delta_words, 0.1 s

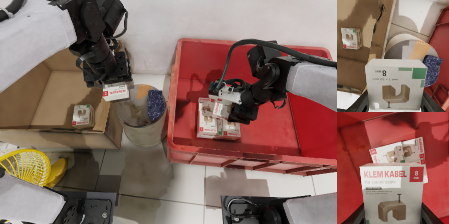R 207 523 252, -17 98 13, 32 -7 94, 65. L -150 425 290, -1 99 15, 98 -2 20, 65. Camera 730, 0 90 43, 100 0 0

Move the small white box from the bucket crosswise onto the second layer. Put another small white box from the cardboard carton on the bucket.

R right 20 down 40 near 6 tipnear 2 ccw 8 tipleft 1 close 11 L right 13 down 19 near 2 ccw 2 tipleft 2 close 12
